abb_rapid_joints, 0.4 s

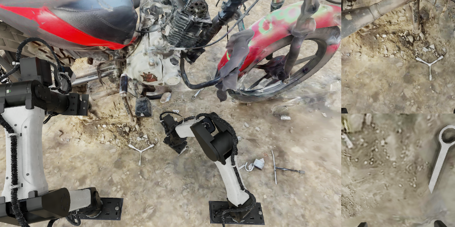R joints 38 132 73 -24 1 74, 317 -30 81, 10 7 -99, -58 -81 -11, 57. L joints 12 78 98 -83 7 11, 282 321 490, 48 -2 -88, -1 -100 2, 94. Camera -84 -5 1048, 53 0 -85, 3 -100 2
T_ROB_R: MoveAbsJ [38.3,132.0,73.2,-24.5,0.5,73.9], vmax, fine, tool0;
T_ROB_R: g_MoveTo 57.3;
T_ROB_L: MoveAbsJ [12.4,77.8,98.2,-82.8,7.2,11.2], vmax, fine, tool0;
T_ROB_L: g_MoveTo 94.0;

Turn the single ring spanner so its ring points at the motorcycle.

T_ROB_R: MoveAbsJ [36.9,132.4,73.8,-32.1,-0.3,79.7], vmax, fine, tool0;
T_ROB_R: g_MoveTo 57.5;
